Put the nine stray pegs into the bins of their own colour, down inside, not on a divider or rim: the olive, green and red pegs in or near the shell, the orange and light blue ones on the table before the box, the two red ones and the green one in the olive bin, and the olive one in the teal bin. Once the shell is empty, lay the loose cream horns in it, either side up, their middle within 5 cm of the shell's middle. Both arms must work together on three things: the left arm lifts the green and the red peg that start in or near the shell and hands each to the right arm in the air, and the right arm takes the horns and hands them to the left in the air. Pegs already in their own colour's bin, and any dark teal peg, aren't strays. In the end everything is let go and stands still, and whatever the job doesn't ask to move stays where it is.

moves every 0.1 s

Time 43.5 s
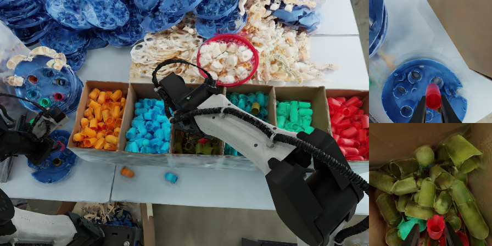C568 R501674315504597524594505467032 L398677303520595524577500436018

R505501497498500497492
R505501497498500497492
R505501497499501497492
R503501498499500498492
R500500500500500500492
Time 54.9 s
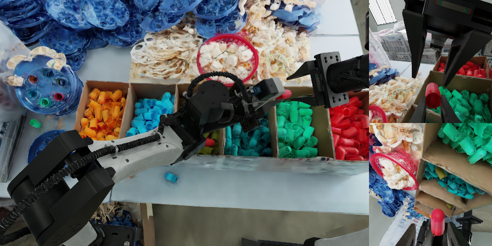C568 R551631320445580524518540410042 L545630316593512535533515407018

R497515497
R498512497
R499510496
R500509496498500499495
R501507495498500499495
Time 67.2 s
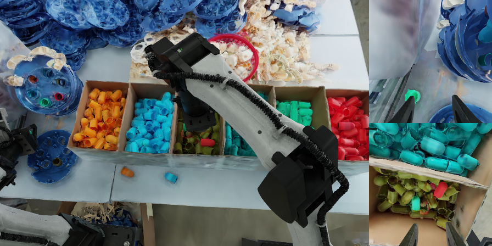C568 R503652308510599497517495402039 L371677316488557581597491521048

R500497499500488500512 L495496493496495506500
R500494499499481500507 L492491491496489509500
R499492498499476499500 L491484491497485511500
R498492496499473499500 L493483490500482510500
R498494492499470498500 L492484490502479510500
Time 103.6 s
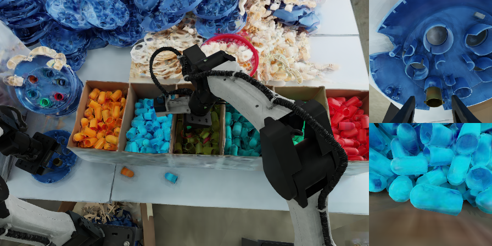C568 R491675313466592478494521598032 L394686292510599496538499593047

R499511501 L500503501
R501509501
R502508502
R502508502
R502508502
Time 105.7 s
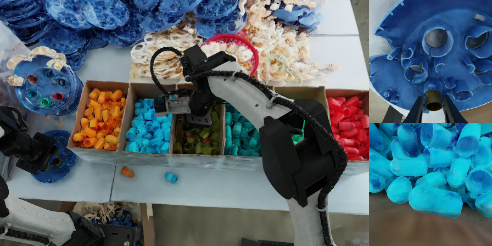C568 R491676314465591478492520598018 L394687292510599497538499593026

R502509499500501497494 L500499500500500500494
R501508498499500498494 L500499500500500500494
R501507498499500498494 L500499500500500500494
R501507498499500498494 L500499500500500500495
R501507498499500498495 L500499500500500500495
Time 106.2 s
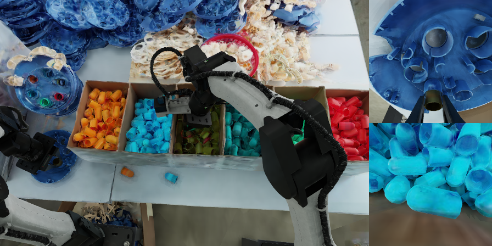C568 R491676314465591479492520598016 L394687292510599497538499593023

R501507498499500498495 L500499500500500500507
R501506498499500498507
R501506498
R501506498
R501506498
R501506498
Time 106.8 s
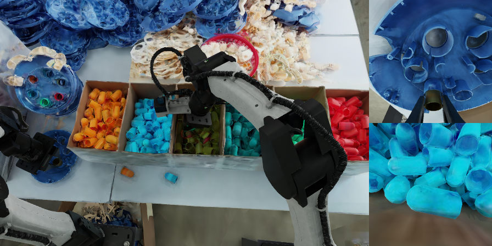C568 R491676314465591479492520598016 L394687292510599497538499593023

R501507498
R501507498
R501507498
R501506498 L500497500500500500500
R501506498 L501494499499500499500
R502504497 L502489498
R504501496498500497500 L502483498499500499500
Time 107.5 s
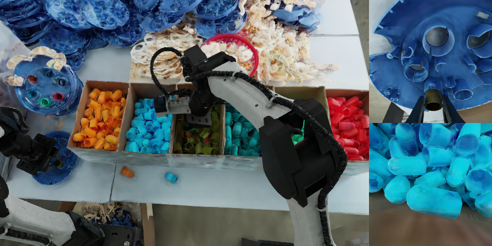C568 R491676314465591479492520598016 L395687290512599494538501593023

R507495495498500497500 L501474499499500499500
R509488494497500497500 L500465500
R512477495497500497500 L500454501501507503500
R516466494497501497500 L502447501502515505500
R523451495496509495500 L508441502502521507500
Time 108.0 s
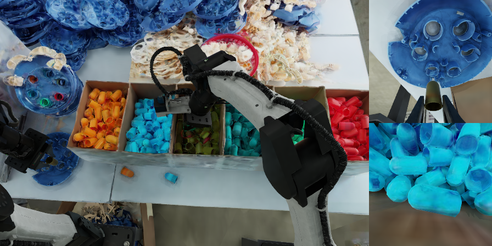C568 R491675314466591478492520598016 L396673291510599495543500590023

R529438496496517494500 L514439503502525508500
R537427495496524494500 L521442505501526508500
R532431496498520496500 L515461502500519506500
R535425498501522498500 L516464503500518507500
R538430499502524498500 L520466505501519508500
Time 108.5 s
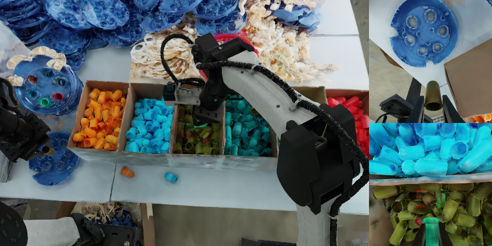C568 R499664314468593480514526596016 L403656293503600496566501575023

R545431499502527497500 L527460511504523510500
R551437497502529497500 L530460515506525510500
R553446493501529497500 L530464514506524509500
R541458490500522497500 L519475509504517507500
R539463491500522497500 L521478509505517507500
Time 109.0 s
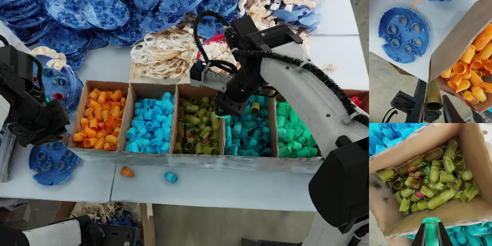C568 R514653316467594490542524587016 L417645298496600500585504552023

R541465492500523497500 L525478511506518508500
R536466492501519498500 L520480512506516507500
R541465494503522498500 L523480514508517507500
R542467493503523498500 L525481515508518507500
R535469493503519498500 L521483513507515506500
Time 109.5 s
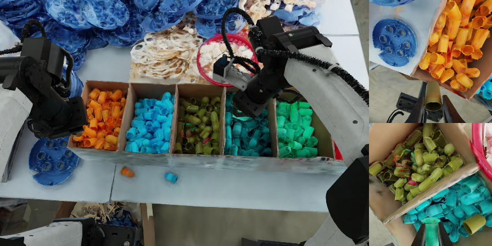C568 R526651315469595493563526574016 L429641301491600505595507530023

R537469497505521498500 L526482515508517505500
R539471498505523498500 L528484515508519506500
R533472497505519498500 L523486513507516505500
R537471501507521498500 L527488515507518505500
R538473501507523498500 L528489518506519505500
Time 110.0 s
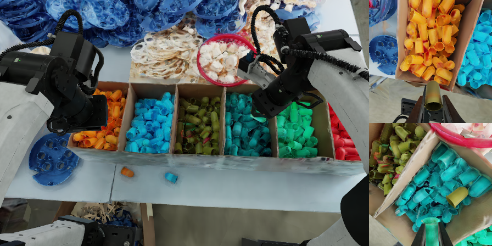C568 R537652314472596496578525557016 L440638304490599511599509508023

R532473500507519498500 L524491517506516505500
R536474502508522498500 L529493518505518505500
R538476503508523497500 L532495519506519505500
R532476502508519498500 L527495519506516504500
R536480505509522497500 L531496520506518504500
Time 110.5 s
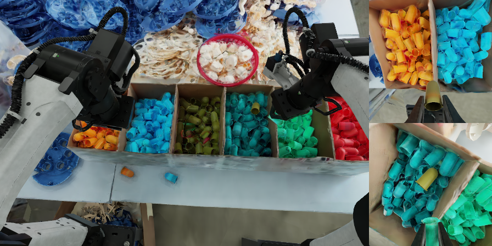C568 R548653314474597500590524537016 L452637306490598514598512486023

R536485506511524497500 L534496523507520504500
R532485505510520497500 L530496522507517503500
R536498506508523495500 L535497522507519503500
R533509506506524494500 L537498524507520503500
R524504506507520495500 L533497524507517502500
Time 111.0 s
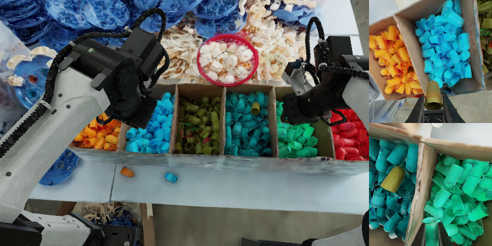C568 R556660313478597506597521514016 L464638309489598516591516461023

R519501508508519496500 L537500523507519502500
R516501511509518496500 L539501525507520502500
R515498509509516497500 L536500523507518502500
R513494507508513497500 L540503525507519502500
R511496505506510497500 L541504525507520502500
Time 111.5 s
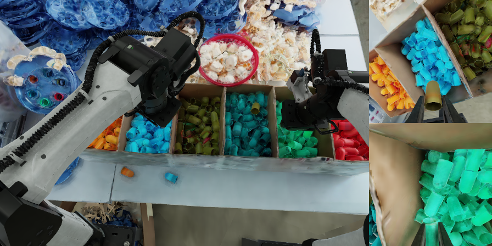C568 R558666312480598509598520499016 L476640312490598518579519441023

R511497504505508497500 L538503525507518501500
R511497504504506497516 L541507525507518501500
R511497504504505497516 L542510526507519501500
R510495504504504497509 L542511526507518501500
R510486506505504497500 L542517526508519501500
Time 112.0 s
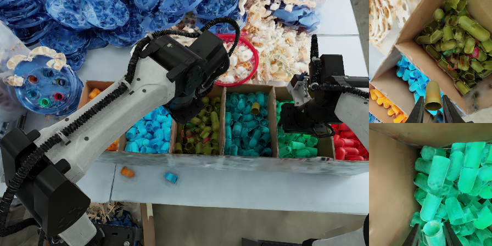C568 R559669311482598509598519496031 L489645317491598520563521425023

R510481506505505497500 L541521526508519501500
R509480505505505496500 L540522526508518500500
R509476505505506496500 L535527524508517500500
R510473504505507496500 L529527521507515500500
R509470504506507496500 L523526518507513500500
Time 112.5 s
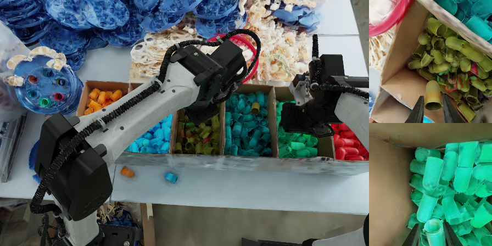C568 R560669311484598509598517493031 L498654321493597522547523415023

R509470505506505496500 L516522513505509500500
R509465505507506495500 L510523508504506502500
R509460505507507494500 L507521506503505502500
R509458505507507493500 L506521504502504502500
R508455505508507494500 L506518504502503502518
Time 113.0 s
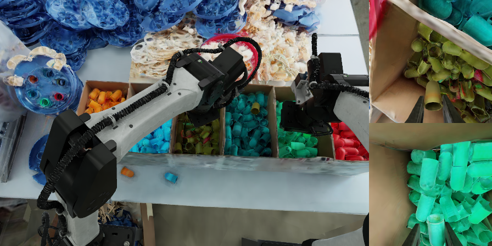C568 R560668312487599509598514488031 L499660321492597523540524412027

R507455505509505495500 L507513505503502501518
R506455505510505496500 L508510506504502500511
R505455505510504496500 L507509506504502500500
R504455505510504496500 L507509506504502500500
R504456506510504496500 L507508506503501500500
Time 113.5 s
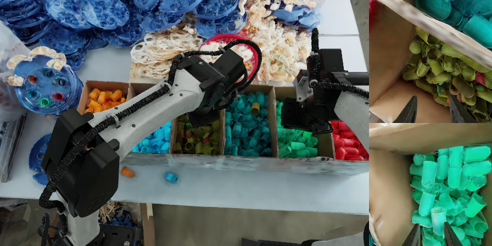C568 R560665313490599512598512485031 L500662322492597524539525411041

R505458505509503497500 L506507505
R506461504508503497500 L504505504
R506463503508503497500 L502502503
R506464503508503497500
R506465503508502498500
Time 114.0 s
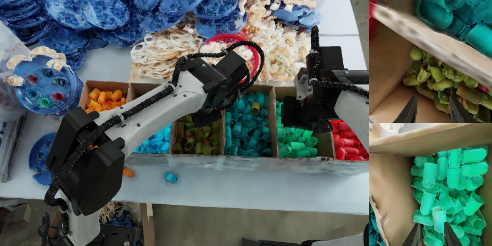C568 R560663313491599513598511484031 L501663323493596526539526412041

R506465503508502498500
R505468503508502498500
R505477501506502499500
R504489499
R502498499
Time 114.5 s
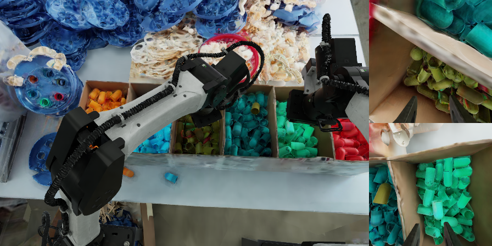C568 R561654314493598520598510484031 L501663323493596526539527412041

hold
hold
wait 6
R500494500500503498500 L497490496501504503500
R500487498500507496500 L494481492501507505500
R497485500501508495500 L490471482503511507500
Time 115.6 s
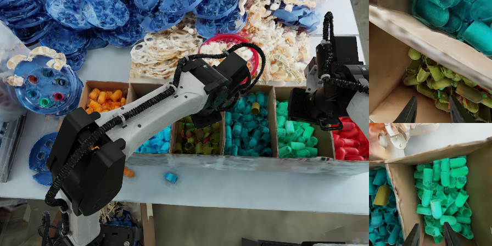C568 R561653314495598520598509481031 L501663322492596526536527411041

R493486500501507495500 L487461474504514507500
R491489498501504496500 L485455471506514505500
R491489499501504497500 L483455466506515505500
R491489500502504497500 L481461463505516506500
R490489501502504497500 L480469464504515507500
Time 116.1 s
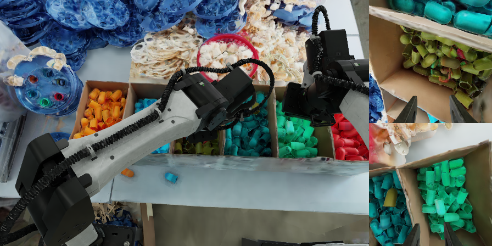C568 R558649316501597523596505474031 L499652309490594532515533407041

R488491502502503497500 L480474461503516507500
R487491502502504496500 L479476460503517507500
R489493502502503497500 L481479466503515506500
R488496502501503497500 L481484465503515506500
R488498502501504496500 L481490463502516506500
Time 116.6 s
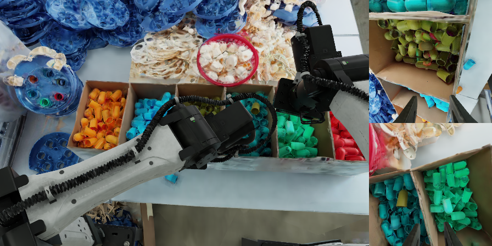C568 R554646317503597526596504471031 L495648296490593535494535406041

R489499502500503496500 L482493468502514506500
R486501503500503496500 L484501470501516505500
R485504504500503496500 L486508472502517505500
R488507503499503496500 L488508478502514504500
R486509503499502496500 L494512481502515503500
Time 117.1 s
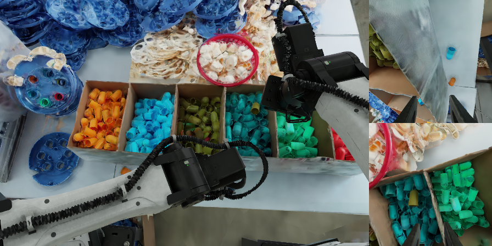C568 R548644318507595529595503468031 L489654281487593535468530410041

R485509505500502496500 L496516485502516502500
R486508505500502497500 L496514487502514501500
R485509506500501497500 L496519492502515502500
R485509507500501497500 L499522497502516502500
R486509507501501497500 L498522499502515502500
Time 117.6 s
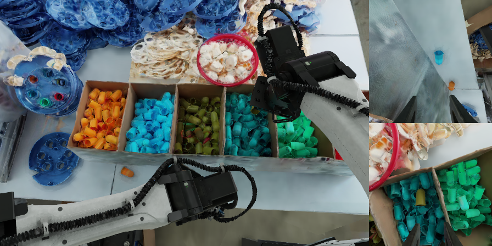C568 R543646319509595529594501467031 L486665275486592536449524417041

R487510507501500497500 L500522502501514503500
R489510508501500497500 L502521506501513502500
R490511509501500497500 L502521508501511503500
R490511510 L499520508501509503500
R492508510 L501512507502507502500
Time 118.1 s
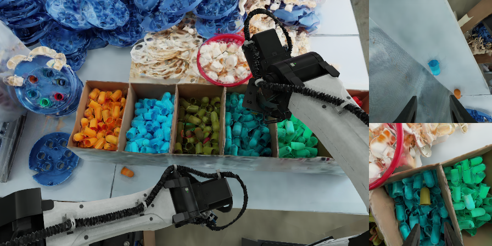C568 R541648319511595528594499467031 L486675275486592537436520426041

R493507509503499499500 L498509507502504502500
R494507509503499499500 L496507507501502502500
R494508508 L493508506
R494510506 L491508506500500503500
R494511505501499498500 L491507506500500503500
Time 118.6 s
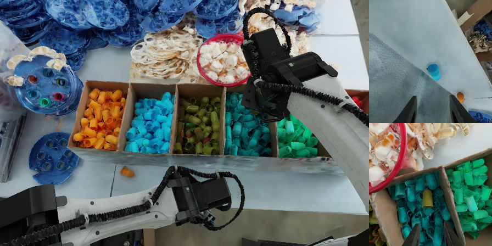C568 R540648320510595530594500467031 L485678276485592537433518428041

R495512504 L491507505500500503500
R495513503499499497500 L491506505501500503500
R496513503499499497500 L492504504
R496513503499499497500 L494502504
R497512503 L494500504
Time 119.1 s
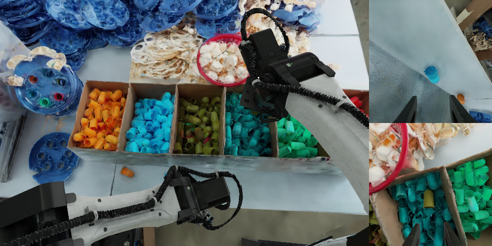C568 R539648320511595530594500467031 L485680276484591537432517429041

R497512503 L494499504
R497511502 L494499504
R499508501 L494499504
R500505499 L495499503
R501503499 L497499502
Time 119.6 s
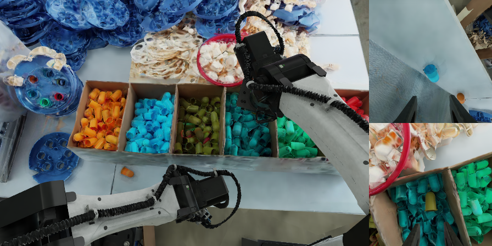C568 R539650321512595530595498468031 L483681277483591538432516429041

R501502499 L498498501
R500502499
hold
hold
hold
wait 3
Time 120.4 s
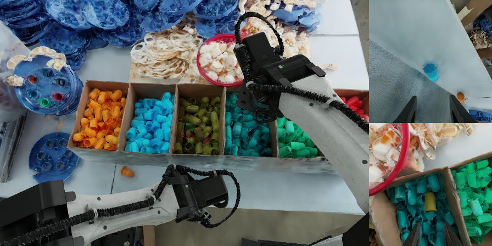C568 R539651321513595530595498468031 L483681277482591538432517429041

hold
hold
hold
hold
R499503502501500501506 L501504502499501500500
R499507504502500501506 L503508504499503501500
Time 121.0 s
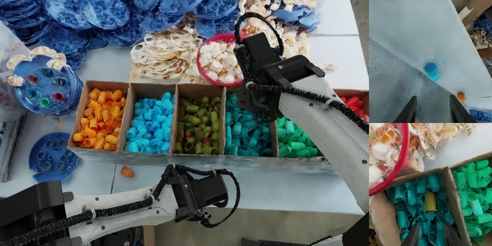C568 R539652321513595530595497468035 L483680277483591538432517429041

R499514506 L503515507499504501500
R499517508 L504522508499505501500
R498512508 L503521506499504501500
R499511507 L502520505499503501500
R500509507 L504518505
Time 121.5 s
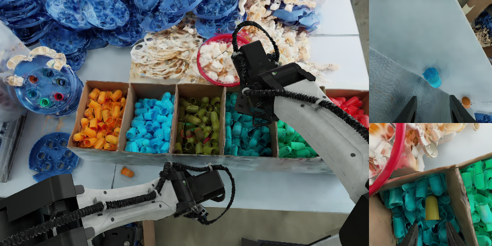C568 R538658322513595530595498468036 L482685279483591538429515431041

R501507505 L503516504500501501500
R502508505 L502517503
R502507505 L502516503
R502506505 L501514503
R502506505 L500514503
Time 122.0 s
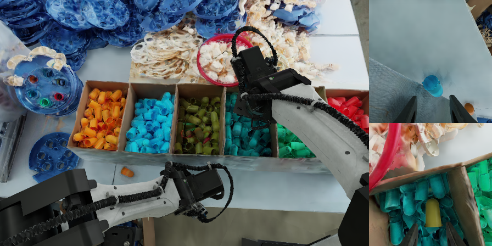C568 R538661322512594530595498468036 L482688280483591538429515431041

R503506504500500501500 L500514503499500501500
R503506503 L500514503
R503506503 L499514502
R502505502 L500512501
R503504502 L500511500
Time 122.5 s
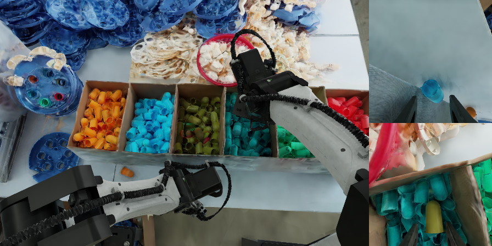C568 R538664322513595530595498468036 L481690281482591538429515431041

R503502503500499501495 L500510500499500502495
R502501503500499501495 L500509500499500502495
R502500503500500501494 L500509499499500502494
R502499503500500501494 L501507500499500501494
R502499503500500501494 L501507500499500501494
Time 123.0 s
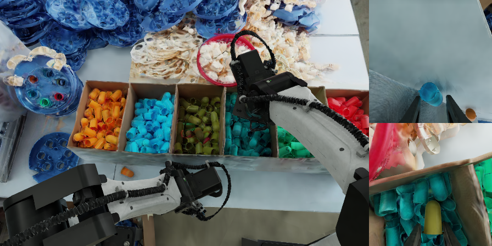C568 R538664322513595530595497468027 L481692281481591537429513431032

R502499503500500501494 L502506500500500500494
R501499503500499501494 L503503501500500500494
R500499504500499501494 L503501501500500499494
R500499504500499502494 L502500500500500499494
R500499504500500502494 L503499500500500499494
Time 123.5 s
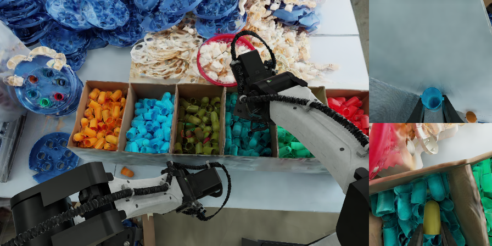C568 R539664322514595530595496468022 L481693281481591537429513431020

R499499504501500502495 L502499500500500499494
R499499504501500502507 L502499500500500500494
R499499504 L501499500500500500494
R499499504 L501499500500500500494
R499499504 L501499500500500500495
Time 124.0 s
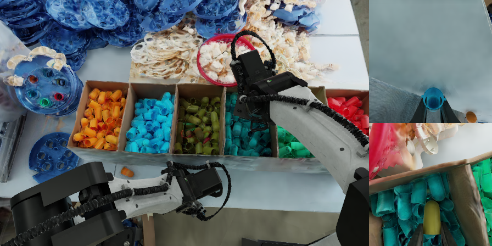C568 R539664322514595530595496468022 L481693281481591537429513431016

R499499504 L501499500500500500507
R500499504
R499499504
R499499504
R499499504
R499499504
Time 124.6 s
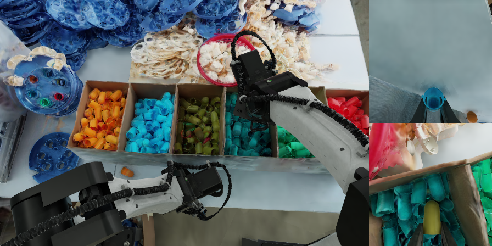C568 R539664322514595530595496468022 L481693281481591537429513431016

R499499504
R499499504
R499499503
R499499503
R498499502
R498499502
R498499502
R498499502
R498499502
R498499502
R499499502
R499499502
R499499502
R499496499499500500500
R499493497
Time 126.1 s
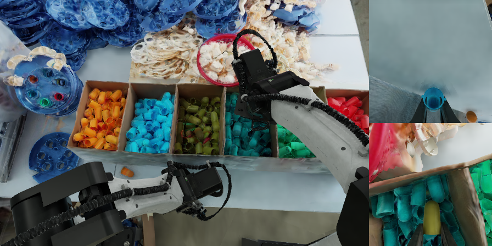C568 R539664322513595530595497468022 L481693281481591537429513431016

R499484494498500500500
R498475491
R490465490499496496500
R482460486501493494500
R484466484501493493500
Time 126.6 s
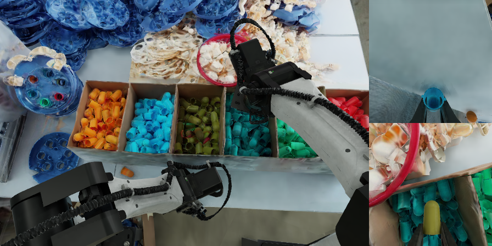C568 R534657324510594533596500471022 L481693281481591537429513431016

R478470482501491492500
R476471484501490492500
R469468487503488492500
R476473488502490493500
R477486488500489491500
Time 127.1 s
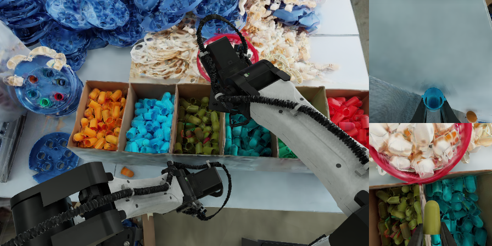C568 R520649323505592539599501485022 L481693281481591537429513431016

R476497488497487490500
R468502490497484489500
R477501490497488490500
R481507491496488491500 L499498499
R482515493495488492500 L498496497499499501500
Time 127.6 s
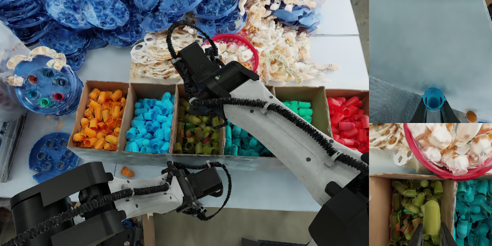C568 R508652323503593537600496501022 L481693281480591537429512431016

R476523494493486492500 L497494496
R479518492494488494500 L497493497
R482521492494489495500 L498485494500499501500
R486524494494490496500 L499477491
R489518496496492497500 L501478492
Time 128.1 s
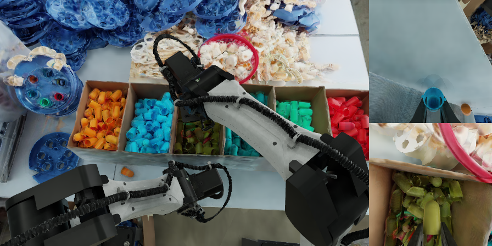C568 R503663322505595529599491513022 L480689280478591536428510431016

R492517494496493497500 L502471489498499496500
R495512493497495497500 L501466486495498494500
R496507492498496498515 L502457485493497491500
R498507491497497497515 L502453485492497488500
R499505490497498497510 L499459486492497489500
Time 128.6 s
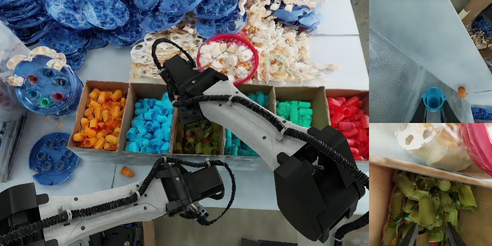C568 R502667323504596528598491517036 L482674277487593534430516430016

R500501488497498497512 L495460489491496490500
R500497487497498498512 L493460494491496490500
R501493487496497498506 L493457497492495489500
R501486487496497499500 L496457504493496486500
R502479487496496500500 L499459509494496485500
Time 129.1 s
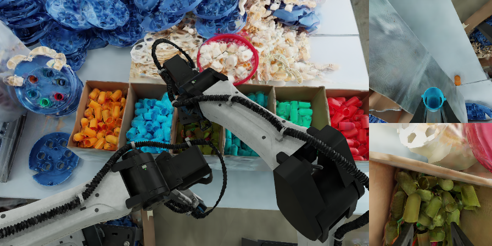C568 R501667323503596527598492519048 L480657279498596529439522424016

R502472488497496502500 L502461515495496484500
R502473487497497501500 L504473509496499488500
R507464490498496503500 L505479515497499487500
R510453494499496505500 L505483523497497486500
R511451495500496506500 L505484526498496486500
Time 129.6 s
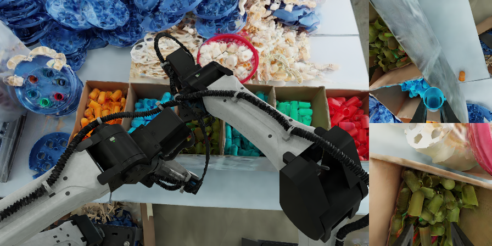C568 R501663323497597525597497522048 L478648288507596526450526417016

R514450498501495507500 L508489532500495485500
R517454498501494506500 L510498536500495484500
R519460499500494506500 L511502540500494484500
R521465500500494505500 L511504544501493484500
R522468499500493506500 L510505546502493483500
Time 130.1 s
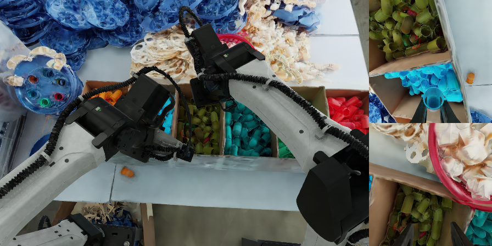C568 R508655329489596526597505525048 L475650300513596523465526410016

R523470499500493506500 L508506549503491483500
R515471495500494504500 L510502538504495486500
R515473494501494504500 L510504537504494487500
R515473494501493504500 L508507540503493487500
R519473496501493505500 L502512547502489486500
